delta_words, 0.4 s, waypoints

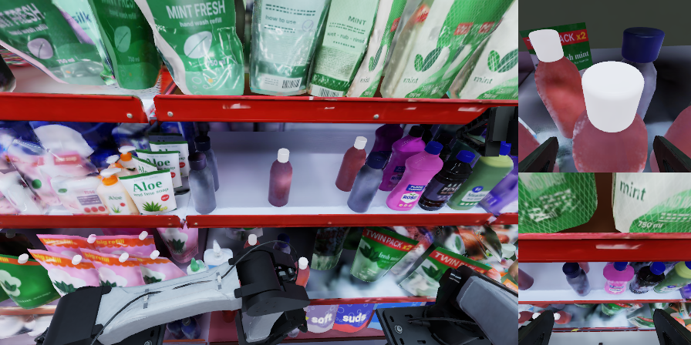R 390 181 329, -2 54 84, 100 -1 3, 92. L 57 722 350, 4 25 97, 100 0 -5, 87. Camera 831, 2 64 77, 100 -3 0

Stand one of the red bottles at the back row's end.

R right 0 L right 2 down 3 away 4 tipnear 1 cw 1 close 18
